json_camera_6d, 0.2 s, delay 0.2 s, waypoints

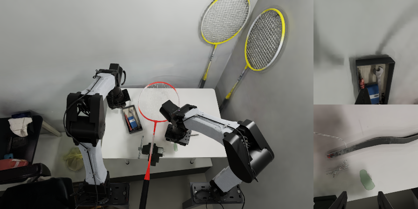R 88 168 855, -3 53 85, 95 28 -14, 43. L -168 11 930, 10 48 87, 93 -35 8, 1. Camera 859, 3 -53 -85
{"right": {"position": [0.088, 0.168, 0.855], "rotation": [0.311, -0.799, 0.515, 0.950, 0.278, -0.142], "gripper": 0.043}, "left": {"position": [-0.168, 0.011, 0.930], "rotation": [-0.339, -0.803, 0.489, 0.935, -0.346, 0.081], "gripper": 0.001}}

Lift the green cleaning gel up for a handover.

{"right": {"position": [0.087, 0.173, 0.863], "rotation": [0.302, -0.804, 0.512, 0.953, 0.271, -0.138], "gripper": 0.042}, "left": {"position": [-0.168, 0.017, 0.938], "rotation": [-0.334, -0.809, 0.484, 0.938, -0.338, 0.083], "gripper": 0.001}}
